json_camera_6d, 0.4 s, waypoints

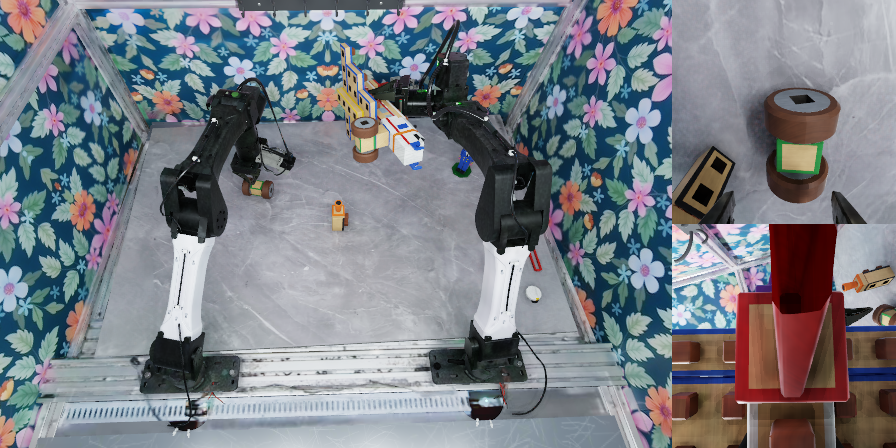R 73 -274 846, -98 -8 20, 8 72 69, 32. L -216 -137 1003, -3 46 88, -19 87 -46, 53. Camera 877, 1 -51 -86
{"right": {"position": [0.073, -0.274, 0.846], "rotation": [0.201, -0.691, 0.695, 0.081, 0.718, 0.691], "gripper": 0.032}, "left": {"position": [-0.216, -0.137, 1.003], "rotation": [0.982, 0.180, -0.059, -0.187, 0.867, -0.462], "gripper": 0.053}}

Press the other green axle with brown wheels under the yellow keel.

{"right": {"position": [0.073, -0.273, 0.849], "rotation": [0.202, -0.683, 0.702, 0.084, 0.726, 0.682], "gripper": 0.000}, "left": {"position": [-0.214, -0.124, 1.006], "rotation": [0.981, 0.177, -0.085, -0.195, 0.842, -0.503], "gripper": 0.053}}
